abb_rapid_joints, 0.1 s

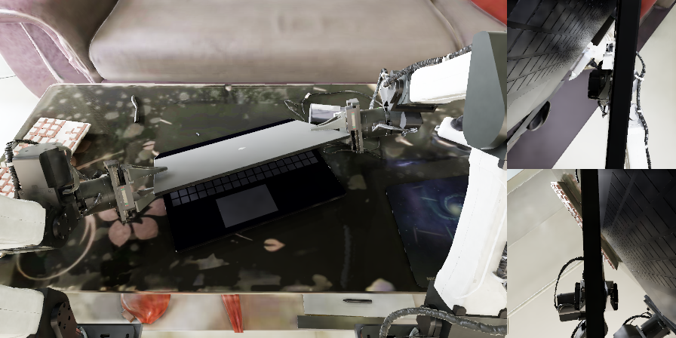R joints -3 122 78 -42 -74 36, 394 -142 95, 8 96 -27, -54 -19 -82, 6. L joints 7 82 12 39 64 -99, 268 161 96, 49 -85 -22, 60 14 79, 31. Camera -81 -12 562, 62 1 -78, 0 -100 -1
T_ROB_R: MoveAbsJ [-3.4,121.6,77.7,-42.0,-73.9,36.0], vmax, fine, tool0;
T_ROB_R: g_MoveTo 6.5;
T_ROB_L: MoveAbsJ [6.9,81.8,12.2,39.4,64.1,-98.8], vmax, fine, tool0;
T_ROB_L: g_MoveTo 30.7;

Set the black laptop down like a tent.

T_ROB_R: MoveAbsJ [-3.3,122.0,78.5,-46.1,-76.2,36.7], vmax, fine, tool0;
T_ROB_R: g_MoveTo 0.0;
T_ROB_L: MoveAbsJ [4.6,85.4,13.2,46.8,64.0,-102.2], vmax, fine, tool0;
T_ROB_L: g_MoveTo 30.2;
